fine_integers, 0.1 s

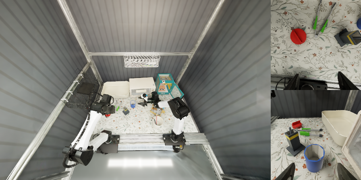R 349 8 127, 14 97 -21, 99 -14 3, 72. L 197 282 205, 33 5 -94, 16 -99 1, 60. Camera -115 49 882, 63 0 -77, -1 -100 -1
34924,805,12728,-14612,-13074,-12168,7162,19651,28199,20550,-30659,-2510,-5200,6042

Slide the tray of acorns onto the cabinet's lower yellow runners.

33050,-3412,14354,-15545,-12838,-11774,5510,19652,28186,20566,-30668,-2511,-5184,5966
